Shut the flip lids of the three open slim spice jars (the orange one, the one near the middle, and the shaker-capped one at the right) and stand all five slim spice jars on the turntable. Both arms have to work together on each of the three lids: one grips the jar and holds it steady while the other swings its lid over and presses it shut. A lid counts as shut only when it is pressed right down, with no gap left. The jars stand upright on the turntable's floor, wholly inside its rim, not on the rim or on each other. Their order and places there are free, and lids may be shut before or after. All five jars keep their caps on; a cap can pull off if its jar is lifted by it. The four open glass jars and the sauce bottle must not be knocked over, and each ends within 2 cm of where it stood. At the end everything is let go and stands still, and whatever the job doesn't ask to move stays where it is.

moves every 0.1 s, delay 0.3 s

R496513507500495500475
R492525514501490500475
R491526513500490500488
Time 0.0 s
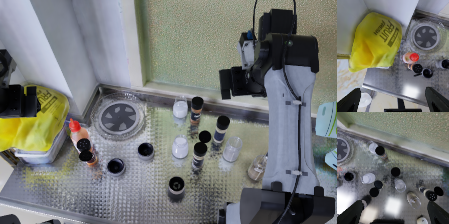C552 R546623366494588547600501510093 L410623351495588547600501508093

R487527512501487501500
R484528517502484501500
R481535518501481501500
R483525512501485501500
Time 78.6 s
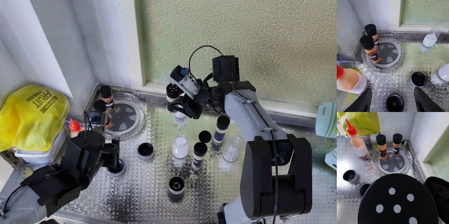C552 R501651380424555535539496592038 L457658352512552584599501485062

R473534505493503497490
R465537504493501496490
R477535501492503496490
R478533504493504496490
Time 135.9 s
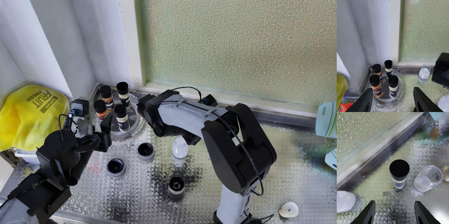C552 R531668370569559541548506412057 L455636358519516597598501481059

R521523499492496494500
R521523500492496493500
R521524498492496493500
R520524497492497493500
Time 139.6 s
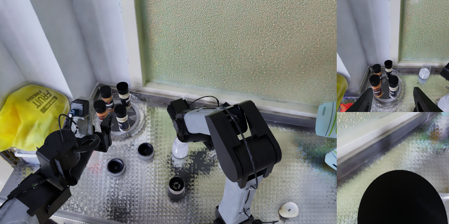C552 R548684374572559537550492414038 L455636358519516597598501481059

R496486507505500502490
R496486508505500502490
R497488507505500502490
R498492504503500502490
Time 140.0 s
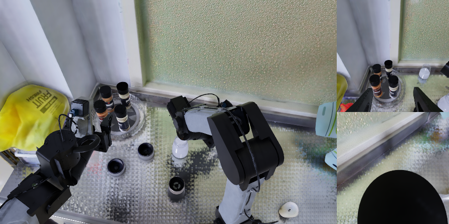C552 R548682374572559538551494414038 L455636358519516597598501481059

R499497501
hold
hold
hold
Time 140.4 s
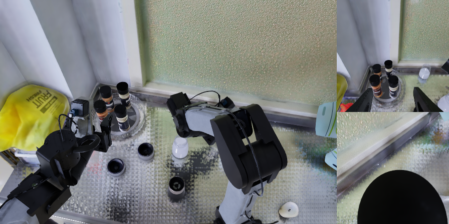C552 R547679376571558540551498414038 L455636358519516597598501481059

R490496507500494500490
R481492514500488500490
R475485519499481500490
R471480520498475500490
R474478516497472498490
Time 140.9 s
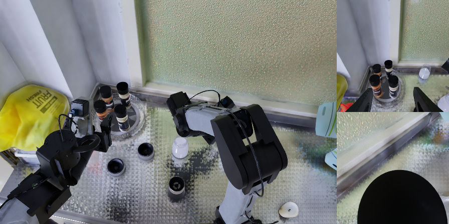C552 R546679377570558542552499415038 L455636358519516597598501481059

R477481511495471497490
R480488504492470494490
R481494501491469494490
R481496500491468494490
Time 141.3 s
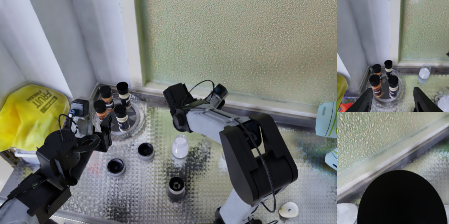C552 R539671384559557557566506425038 L455636358519516597598501481059

R481496501492468495490
R480499501493468495490
R479501502493468496490
R477504502493468496490
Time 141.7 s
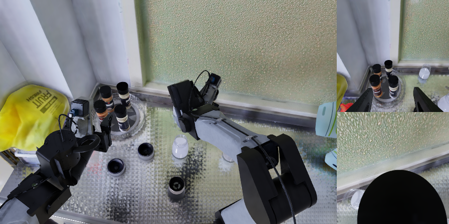C552 R533662387542556572584505447038 L455636358519516597598501481059

R474504503494468497490
R471506503495467497490
R469506503496467498490
R466506504497467499490
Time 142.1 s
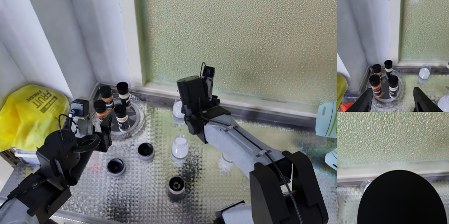C552 R528657389520557580597501475038 L455636358519516597598501481059

R464506504498467500490
R461506506499467500490
R459508507499467500490
R456511509498467500490
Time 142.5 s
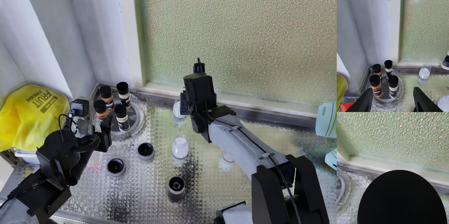C552 R521656390498559581600499503038 L455636358519516597598501481059

R454510510499466501490
R451510511500466501490
R450512511500467502490
R448514510500468502490
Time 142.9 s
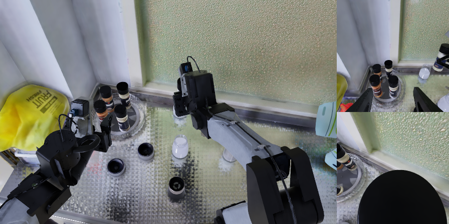C552 R511658392476560576595499531038 L455636358519516597598501481059

R448516509500468502490
R458512505501474502490
R455513504501475502490
R451515504501474503490
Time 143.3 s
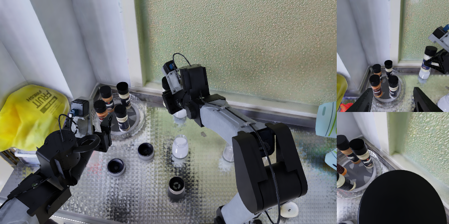C552 R499662397457561566583499555038 L455636358519516597598501481059

R453515505501476503490
R454519503500476503490
R452519504500476503490
R452519504500476503490
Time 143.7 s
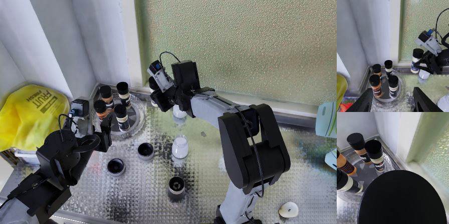C552 R488666400444561556570499571038 L455636358519516597598501481059

R458525500500479503490
R467528496499482502490
R473528495499485502490
R477521495499487503490
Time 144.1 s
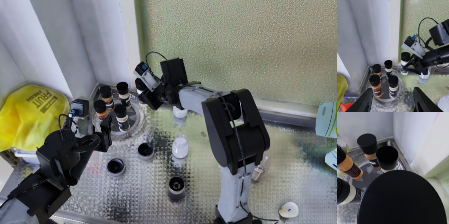C552 R478670404436561547558499581038 L455636358519516597598501481059

R482518495500490503490
R485516494500492504490
R487518493499493503490
R488521490497493502490
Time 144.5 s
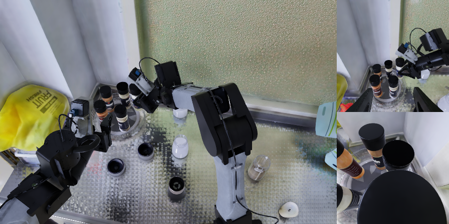C552 R472678405431561539549499587038 L455636358519516597598501481059

R489524489497493502490
R489523489497494502490
R490524487496494502490
R491525485495494502490
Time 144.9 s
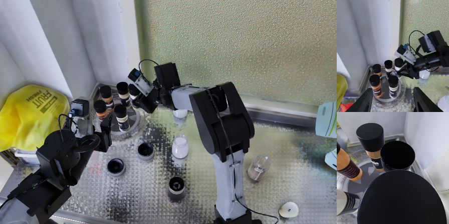C552 R471680406430560539548498588038 L455636358519516597598501481059

R492524485495494501490
R492523484495494501490
R492522484495494501490
R492522484495494501490
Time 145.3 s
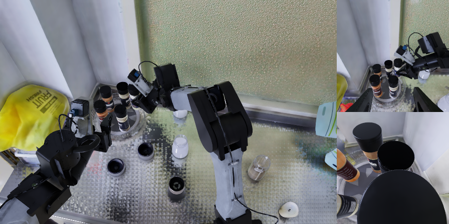C552 R470680407430558540547496588038 L455636358519516597598501481059

R492522484495494501490
R494519485495495501490
R496509491497496501490
R498502496
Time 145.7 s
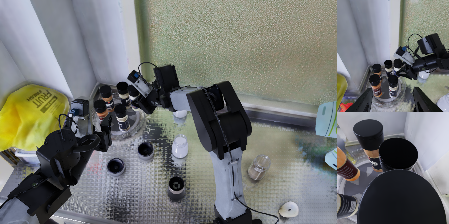C552 R469683406429559539546498589038 L455636358519516597598501481059

R499502498
R500502499
hold
R500502500
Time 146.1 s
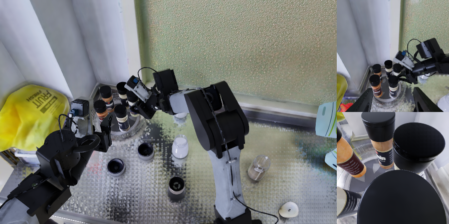C552 R468685403427559534543500590038 L455636358519516597598501481059

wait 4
R500501500500501500527
R500502500500501500527
R500501500500501500522
hold
R502497501
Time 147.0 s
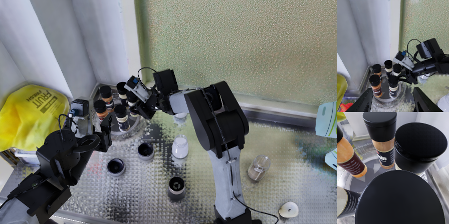C552 R468686403426559534542501591040 L455636358519516597598501481059

R502497501
R511485497
R520472493
R529456490
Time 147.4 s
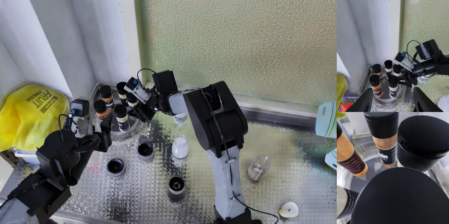C552 R468687402427560533542501591063 L455636358519516597598501481059

R533440492505500502500
R535435492507499503500
R535440489506498502500
R537444484506497502500
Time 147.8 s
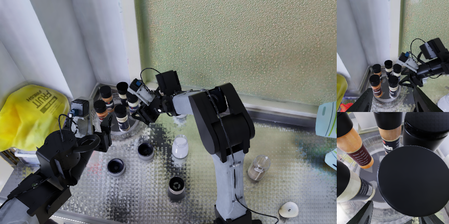C552 R473683398428563531543505590063 L455636358519516597598501481059

R539444483506497502500
R539445484507497502500
R536447485508497503500
R522458493509496503500
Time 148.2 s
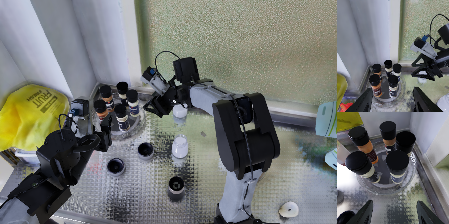C552 R485668394429563531545506589063 L455636358519516597598501481059

R509466501510496503500
R502474503509496502500
R501478503507498502500
R502478503507498502500
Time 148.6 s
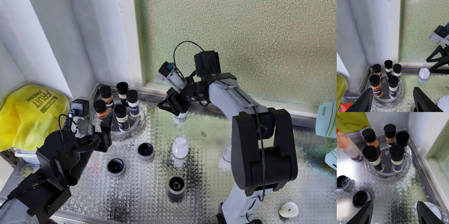C552 R496659389429563531545507589063 L455636358519516597598501481059

R502478504506499502500
R502480503506499502500
R501486502504500501500
R501494500
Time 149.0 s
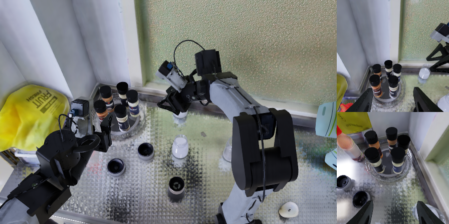C552 R496657389427561531543504590063 L455636358519516597598501481059

hold
hold
hold
hold
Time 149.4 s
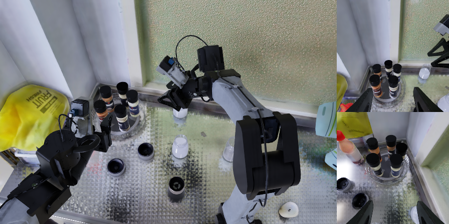C552 R496652389426559534542501591063 L455636358519516597598501481059

hold
hold
hold
hold
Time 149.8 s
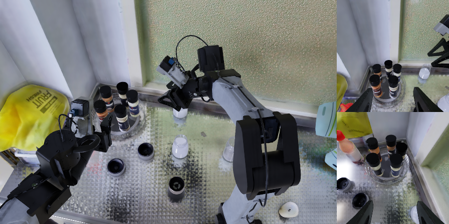C552 R496653389426559534542501591063 L455636358519516597598501481059

hold
hold
hold
hold
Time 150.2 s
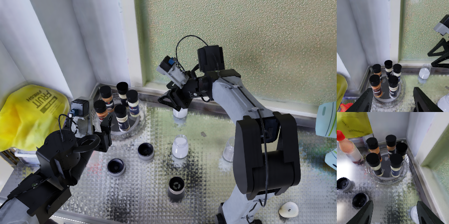C552 R496653389426559534542501591063 L455636358519516597598501481059

hold
hold
hold
hold
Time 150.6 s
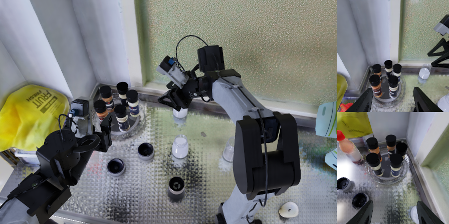C552 R496653389426559534542501591063 L455636358519516597598501481059

done
